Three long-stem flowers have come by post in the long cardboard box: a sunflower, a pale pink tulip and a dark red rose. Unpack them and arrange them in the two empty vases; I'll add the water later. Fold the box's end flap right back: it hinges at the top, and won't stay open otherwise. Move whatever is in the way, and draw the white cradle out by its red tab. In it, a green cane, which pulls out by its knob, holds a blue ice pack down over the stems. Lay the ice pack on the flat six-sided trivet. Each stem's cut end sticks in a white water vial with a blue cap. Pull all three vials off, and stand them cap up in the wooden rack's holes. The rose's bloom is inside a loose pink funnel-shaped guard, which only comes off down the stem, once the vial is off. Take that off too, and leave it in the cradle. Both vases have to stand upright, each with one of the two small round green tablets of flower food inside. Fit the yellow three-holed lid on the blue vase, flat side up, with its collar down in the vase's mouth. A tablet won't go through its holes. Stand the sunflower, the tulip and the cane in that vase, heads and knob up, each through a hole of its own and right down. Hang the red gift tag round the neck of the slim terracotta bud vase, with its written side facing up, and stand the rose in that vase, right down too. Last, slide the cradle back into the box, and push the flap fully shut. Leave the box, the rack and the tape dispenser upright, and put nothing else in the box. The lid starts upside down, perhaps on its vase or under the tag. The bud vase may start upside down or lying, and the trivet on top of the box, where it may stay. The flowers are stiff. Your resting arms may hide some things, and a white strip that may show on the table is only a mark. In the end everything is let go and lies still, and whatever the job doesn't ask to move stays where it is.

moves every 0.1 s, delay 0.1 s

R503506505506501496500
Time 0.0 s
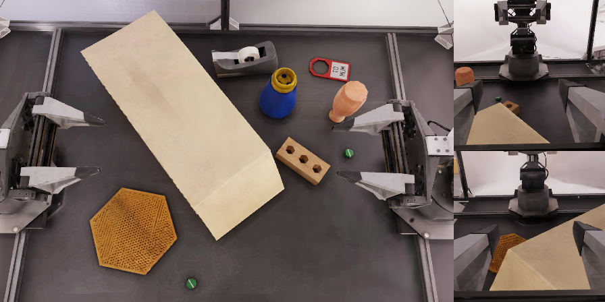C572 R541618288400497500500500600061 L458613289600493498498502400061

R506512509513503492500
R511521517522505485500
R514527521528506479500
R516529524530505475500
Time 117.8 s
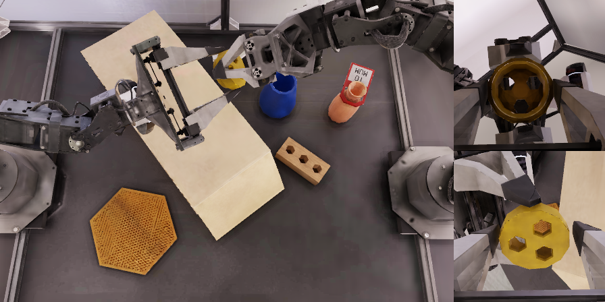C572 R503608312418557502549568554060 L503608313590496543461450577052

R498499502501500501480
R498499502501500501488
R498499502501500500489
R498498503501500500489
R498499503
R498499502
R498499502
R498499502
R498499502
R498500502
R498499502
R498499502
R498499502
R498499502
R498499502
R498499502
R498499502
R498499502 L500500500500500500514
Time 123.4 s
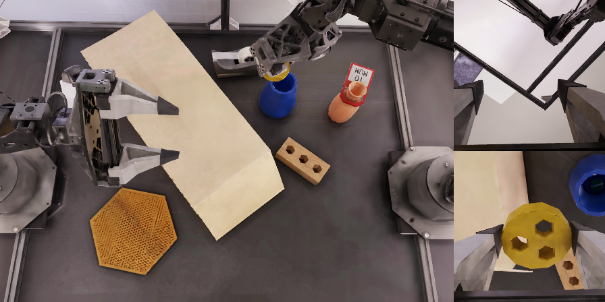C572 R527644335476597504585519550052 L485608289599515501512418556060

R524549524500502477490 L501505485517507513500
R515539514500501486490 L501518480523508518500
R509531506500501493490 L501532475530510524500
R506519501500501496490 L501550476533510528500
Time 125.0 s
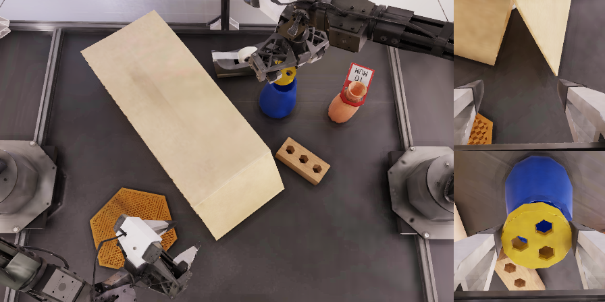C572 R533661342496600503587502549052 L483677263560560553574484435060

R503501499 L502521495520507501500
R502500499 L502508499511503499500
L502501501505501499500
L501497502
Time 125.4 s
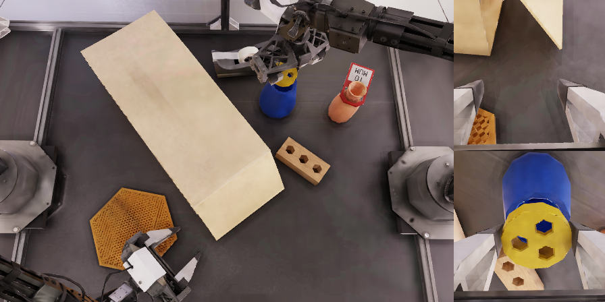C572 R533661341497600503587501549052 L483685261564550559568500427060

L501497501
L500497502
L501496501
L501496502
L501496502
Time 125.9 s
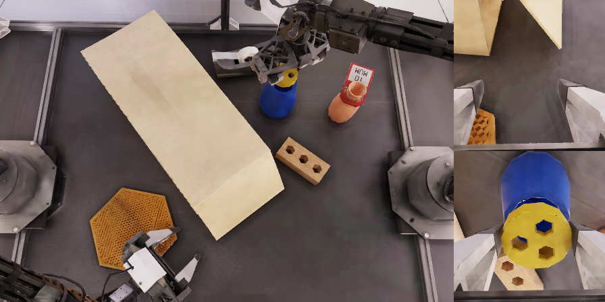C572 R534661341497600503588501548052 L483685261564550559568500426060

L501496502
L501496502
L501496502
L500497502
L501496502
L501497501
L500496502
L500496502
R501504498502500499490 L501496502
R501508497503500499490 L501496502
R500507496 L500496502
R498504495 L501496502
R498501497 L501496502
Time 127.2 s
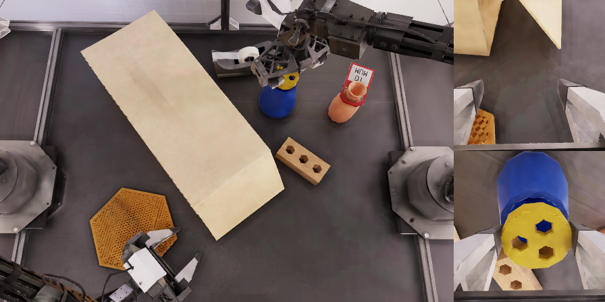C572 R534663341498600505588499548052 L483685261564550559568500426060

R499501498 L500496502
R500500501 L500496502
R500499503 L501496502
R500499503 L501496502
R500499502 L500496502
R500499502 L500497502
R500499502 L501496502
R500499502 L500496503
R500499502 L500496502
R500499502 L501496502
R500499502 L501496502
R500499502 L501496502
R500499502 L500496502
R500499502 L500496502
R500499502 L500497501
R499500502 L500497501
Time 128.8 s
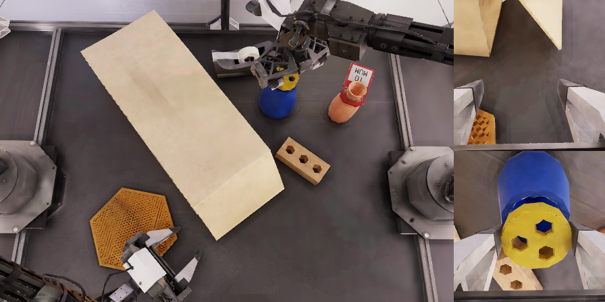C572 R534663340499600505588499548052 L483685261564549559568500427060

R499499502 L501497501
L501497502
L501497501
L500497501
R498501500 L501497501
R497502500 L501497501
R497502501 L500498501
R497502501 L501497501
R498501500 L500497501
R500500500 L501497501
L501497501
L501497501
L500497501
L501497501
L500498501
L500498501
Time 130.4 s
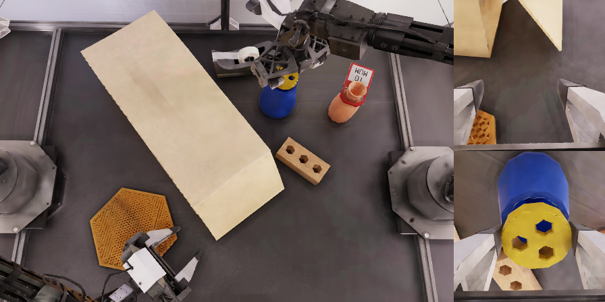C572 R534663341498600505588499548052 L483685261564549559568500427060

hold
L500498501
L500498501
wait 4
R501507500 L500500500500500500460
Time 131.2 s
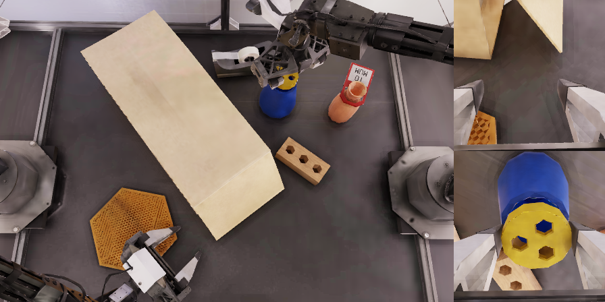C572 R534663341498600505588499548052 L483685261564548560568500427060

R501512500499500499490 L500499500500500499460
R502515499 L500500500500500500460
R502516498 L500500500500500500473
R502509499 L500500500500500500487
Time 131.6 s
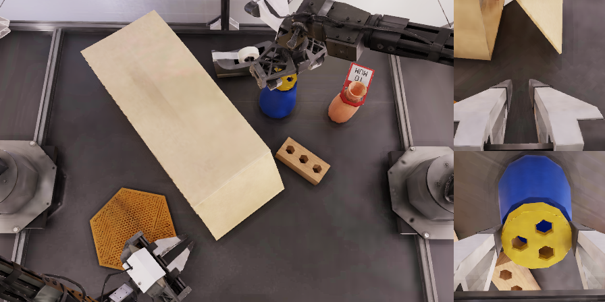C572 R534665341498600505588499548052 L483685261564548560568500427007

R502503499500500500490
R502501499
R501501499
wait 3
R502501500
hold
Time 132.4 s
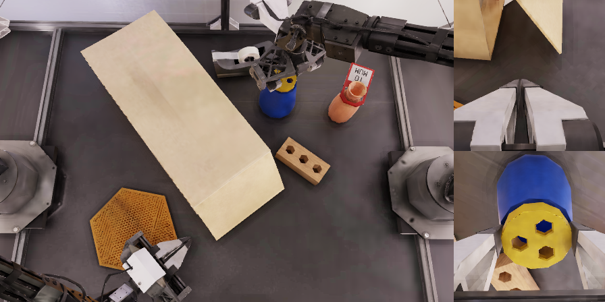C572 R534667341498600505588499548052 L483685261564548560568500427000

R502500500
hold
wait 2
R501500499500501500514
R501500499500501500510
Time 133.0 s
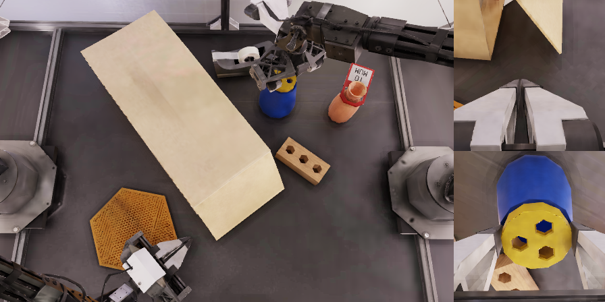C572 R534667341498600505588499548053 L483685261564548560568500427000

R501499499500500500507
hold
hold
hold
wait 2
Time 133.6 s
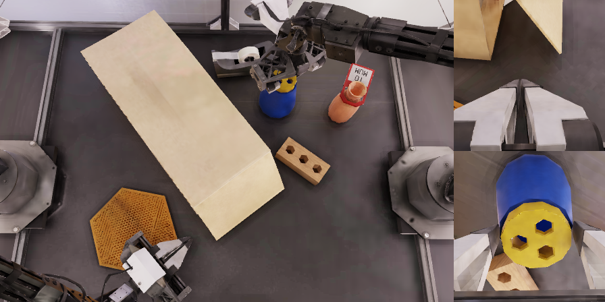C572 R534667341498600505588499548060 L483685261564548560568500427000

R501485499
R501470499
R498463498
R496464499
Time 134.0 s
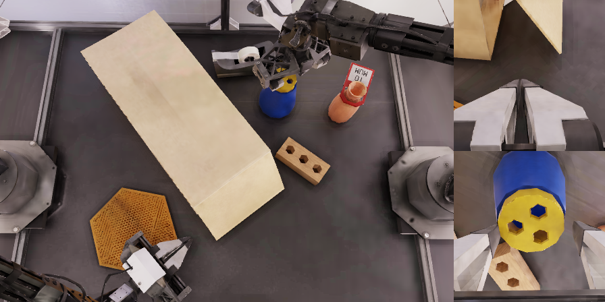C572 R536662340500600505588498548060 L483685261564548560568500427000

R496477499
R495487500
R495494500
R495496500
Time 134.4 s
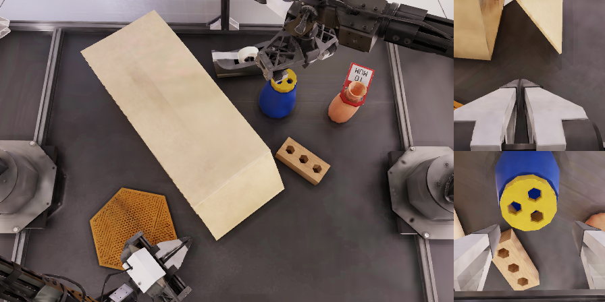C572 R536655340500600505588498548060 L483685261564548560568500427000

R495496501
R496497500
R496497500
R496497500
R496497500
R496497500
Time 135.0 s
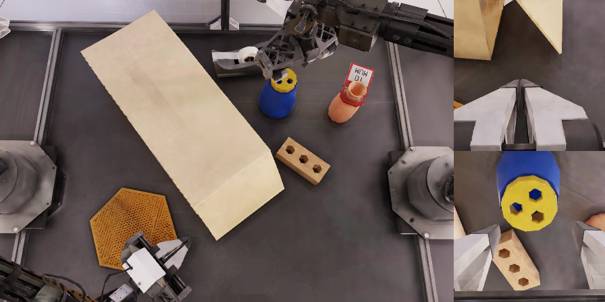C572 R535655340499600505588498548060 L483685261564548560568500427000

R497498500
R498499500
R498499500
R498499500
R498499500
R498499500
R498500499
R498500500
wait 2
L507500508
L515500515
L521500522
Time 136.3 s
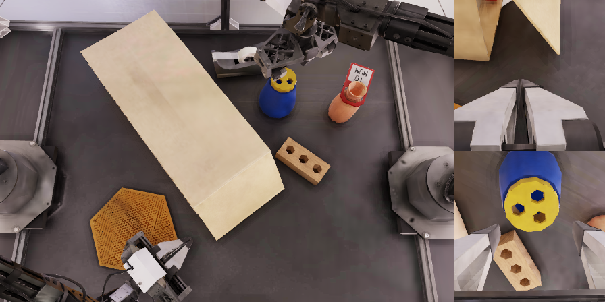C572 R535654340498600505588499548060 L485684262565548559567500426000

L524500525
L526498521
L527497516
L525490500
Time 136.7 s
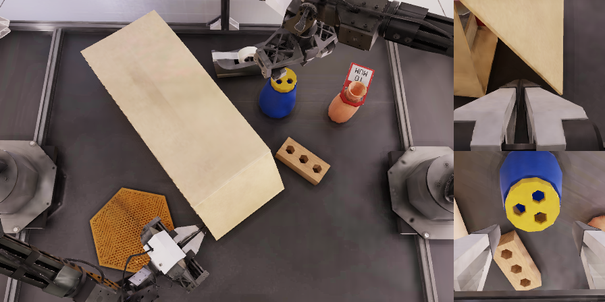C572 R535654340498600506588499548060 L492683269565548559568499427000

L524482486
L520475479
L517470479
L513465482
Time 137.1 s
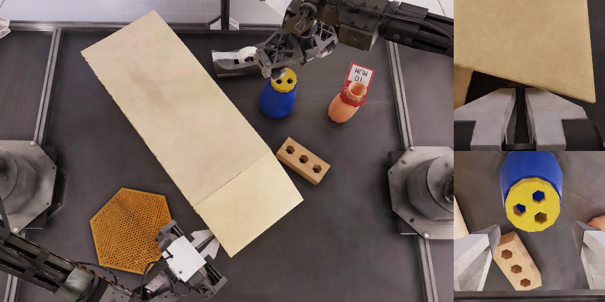C572 R535654340498600506588499548060 L501676264564548560568501427000

L511459485
L507453491
L504451495
L499451501
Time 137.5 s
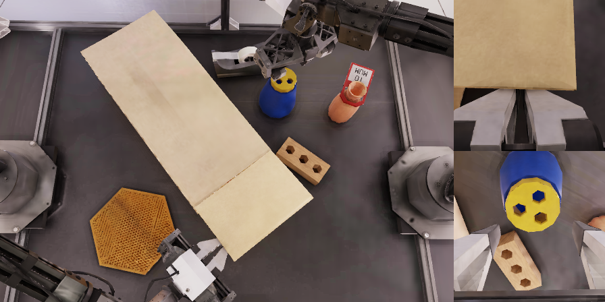C572 R535654340498600506588499548060 L503663261564548561568502427000

L496453506
L491456512
L488459517
L487467521
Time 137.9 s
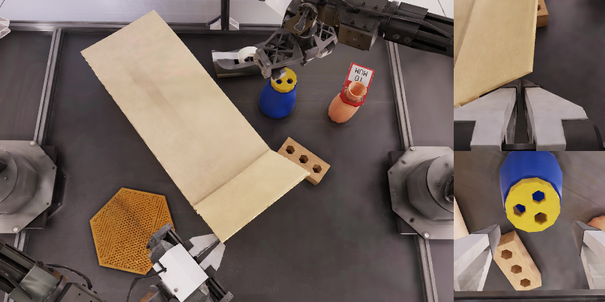C572 R535654340498600505588499548060 L500648263565548559567500426000

L487475522
L492487516
L496495509
L499499505
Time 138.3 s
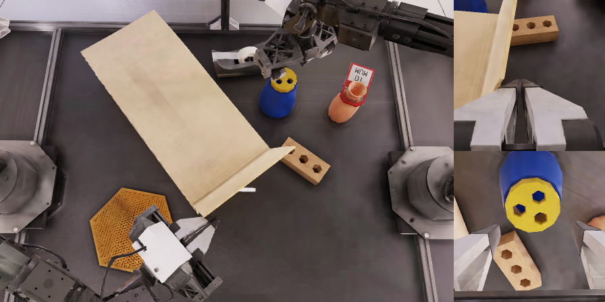C572 R535654340498600505588499548060 L497641268565547560568499427000

L500500503
L500499503
L500499503
L500499503
L500499503
L500499503
L500499503
L500499503
L500499503
L500499503
R507499491505500503472 L490499495
R514498481510499507472 L480500487
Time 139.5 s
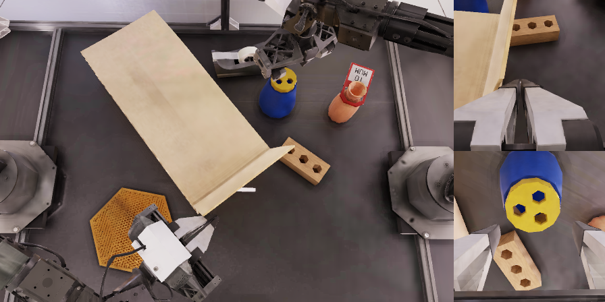C572 R535654340498600506588499548054 L497641268564547560568500427000

R526495466517497513484 L466496481500501504500
R534494457523496516500 L458493479499503508500
R537497448527495519500 L453481499496509520500
R537501443529494520500 L450473518492514530500
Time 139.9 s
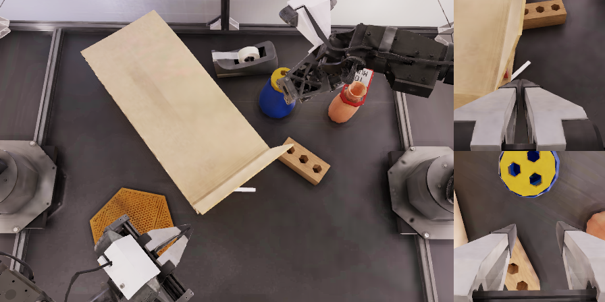C572 R544652326480593532587502549033 L483638263561555557564508423000

R523507451525493516500 L449466531487519530500
R511511462521493511500 L448465536484522527500
R505514470518495508500 L447464534483527519500
R503513472517496507500 L447464532482530512500
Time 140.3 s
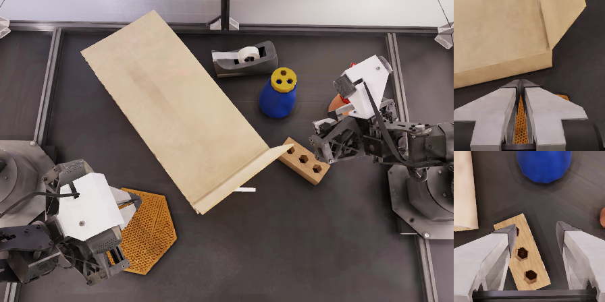C572 R549653310462576553584506553033 L465624276550581531534515407000

R487521467518496507500 L451466529485528503500
R471530463518496507500 L456468527488525496500
R458536467516496505500 L468477518492517494500
R450535473512497503500 L480485513495510493500
